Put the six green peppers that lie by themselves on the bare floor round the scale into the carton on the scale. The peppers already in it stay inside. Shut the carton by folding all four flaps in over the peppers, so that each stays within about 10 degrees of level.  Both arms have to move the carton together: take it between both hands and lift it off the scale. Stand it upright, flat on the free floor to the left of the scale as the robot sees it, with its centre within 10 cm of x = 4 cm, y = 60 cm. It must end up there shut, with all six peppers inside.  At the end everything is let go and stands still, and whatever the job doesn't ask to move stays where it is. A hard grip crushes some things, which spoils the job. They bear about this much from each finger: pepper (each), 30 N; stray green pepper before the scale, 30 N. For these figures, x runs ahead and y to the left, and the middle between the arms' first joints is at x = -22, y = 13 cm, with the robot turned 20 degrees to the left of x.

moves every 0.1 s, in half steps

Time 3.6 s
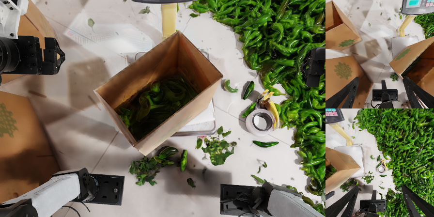C574 R577609300505587548600498494095 L430609310505588547600498494094

R496526509497506504500 L525508484500502498495
R492552521493514507500 L549516468501504496495
R492548519493512507500 L545514468501502496493
R491550525495516507500 L548504462505500497493
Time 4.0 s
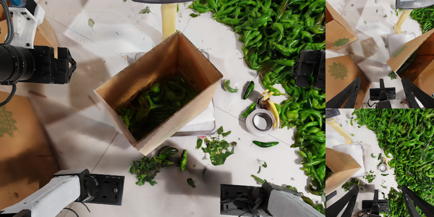C574 R576616301504590544600500491095 L436611306508589545599496490087

R494554531497520507500 L552504461505498495493
R491572535492522509500 L564512453503500494493
R491578539492524511500 L568510450503498494493
R492576541492526509500 L564508451503494494493
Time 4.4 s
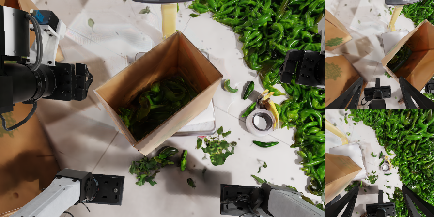C574 R574628305503592538598504481095 L448613298512588546599494485077

R493574539494526509500 L560508452503492494493
R493574539495528507495 L556510452501490496493
R493576539495528507495 L556510452501490496493
R491576539493526507500 L554510451500488498493
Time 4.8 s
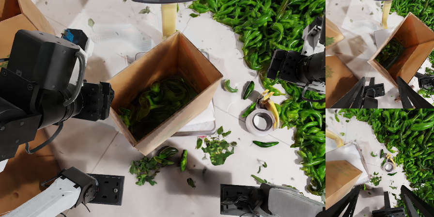C574 R572640310504595533595507470091 L461615290516587546598492481067

R490576541493528507500 L548512448500486498493
R491576539493528507500 L547514448500484500493
R491578537493528507500 L542516449500484500493
R491578535491528506500 L541518453500484502493
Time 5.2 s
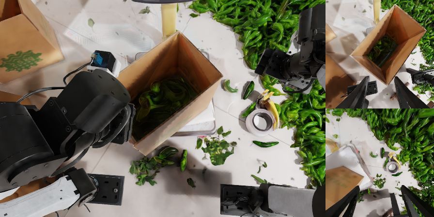C574 R571653316503596527590509458091 L473616280520587545597490478057

R489580537491528504500 L541524455499484504493
R489580535489528504500 L541526457501484504493
R488580532489528504500 L541530457501484504493
R490580533489530504500 L540532459501486504493
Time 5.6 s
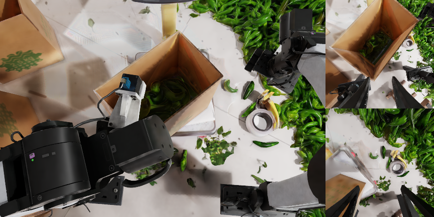C574 R569666321503598520584508446091 L484620271520588544597489478047

R490578533489528504500 L540532461503486505495
R489576537489528502500 L539540465503488505500
R488572542491528502500 L541546467504490503500
R489566545494528501500 L540550469502492502500
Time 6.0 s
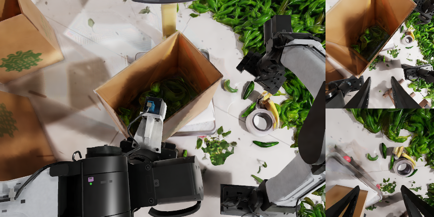C574 R567681325503599512576506436091 L493627264518589543597491479044

R490568543492528500500 L540558473502494502500
R489570539490528500500 L539564477
R489572537490528500500 L536568480502496502500
R490576533490528498500 L532572484
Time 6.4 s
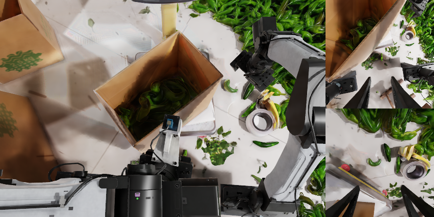C574 R565693331502600507567504426091 L500638258517589542597492479044

R491576529488526498500 L529576487502500500500
R491576527488524498500 L527578487
R494580521490520498500 L526580491500502500500
R495582515491518496500 L526582493498502500500
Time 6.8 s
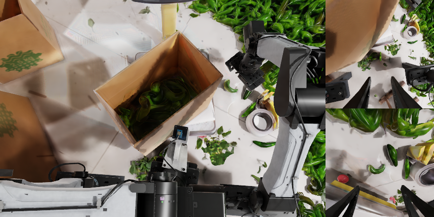C574 R564706336503600503559501419091 L504652256516590541597492479044

R496584511491516496500 L522584494498502502500
R497556507493510497500 L520586492
R498528502496506497500 L518588493496504501500
R500506500 L516586493496504501500
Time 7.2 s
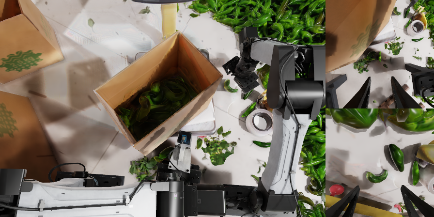C574 R563715337503600501555499416091 L506666256515591540597493478044

L515586495494504501500
R501500496 L515588497496506501500
R499500494494502497500 L513590498496506501500
R499500494494500497500 L510590502496506501500
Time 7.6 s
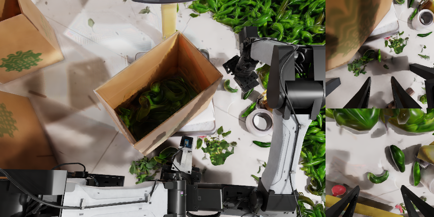C574 R563714338503600501554500416091 L507680255515592537597494477044

R499500494 L509590506496506501500
R500504490 L509588508496504501500
R502506488 L508588510496504501500
R501506492 L508588510496504501500
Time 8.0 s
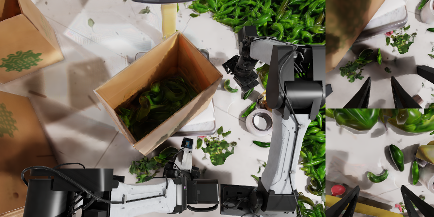C574 R563714337504600500554498416091 L508695255514593535597494476044

R501506494 L506582511496506501500
L504560509
L502548509
L502542511
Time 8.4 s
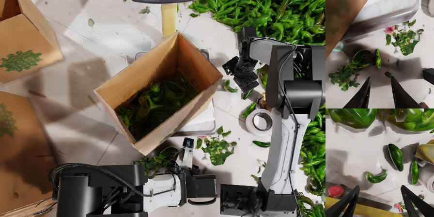C574 R563715337504600499554497416091 L510704256516593533596492474044

L496544511
L490542510499502506500
L488534508499502506500
L488530508499502506500
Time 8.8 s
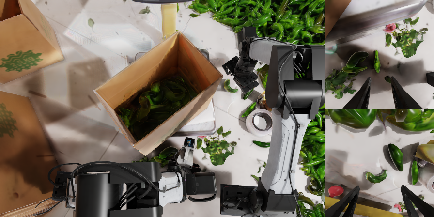C574 R563715337504600499554497416091 L511709258517593533596491474044

L486528508499502506500
L484528507499502508500
L482528507499502508500
L481526505498502510500
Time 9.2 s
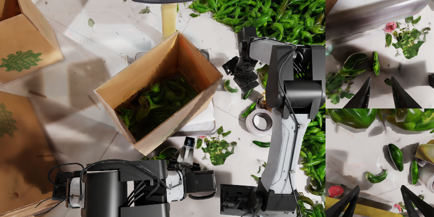C574 R563715337504600499554497416091 L512712258518593532596490474044

L481520505498502510500
L481514503500502508500
L483510503500502508500
L481510503500502508500
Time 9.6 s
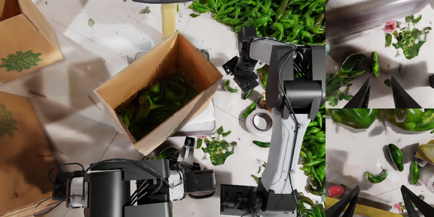C574 R563715337504600499554497416091 L512713258519593532596490474044

L479510502500502510500
L479510504500500510500
L479510502500500510500
L481508503500500508500
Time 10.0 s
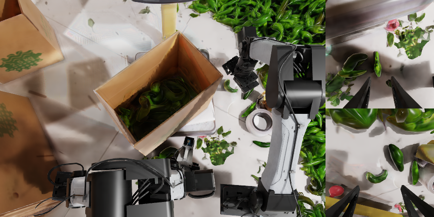C574 R563715337504600499554497416091 L511714259517593532596492473044

L487504502
L493502503
L496500501
hold
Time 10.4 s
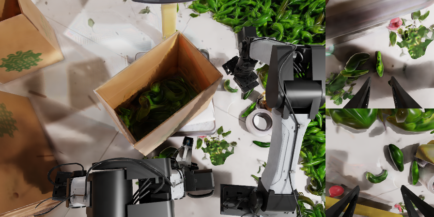C574 R563715337504600499554497416091 L510715259515594532596494473044

hold
hold
hold
R490514500502488502500
R482528501504476503500
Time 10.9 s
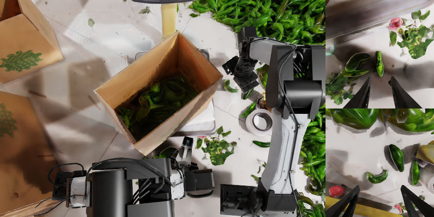C574 R563715337504600500555498417091 L509715259515594532596494473044

R482546501502476502500
R482558499500480502500
R484554499499486504500
R489544502502490502500
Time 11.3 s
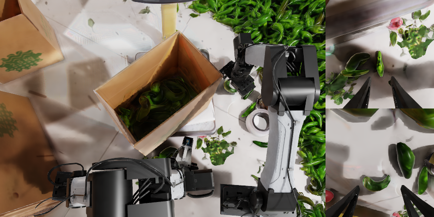C574 R562723336504600500561497421091 L509715259515594532596494473044

R490532508504492503500
R490528508504494503500
R491522504502494502500
R491520502
